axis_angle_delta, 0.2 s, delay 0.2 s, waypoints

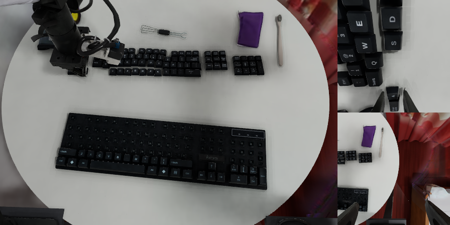R 280 -354 295, 45 2 -89, -1 -100 -3, 92. L 375 218 20, -2 1 -100, -100 2 2, 24. Camera 26 -13 535, 42 3 -91, 3 -100 -2

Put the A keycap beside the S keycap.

right position: 0.0 0.0 0.0; rotation: -0.35 -0.54 0.77 0.1
left rotation: -0.91 -0.19 0.36 0.2; gripper: 1.9
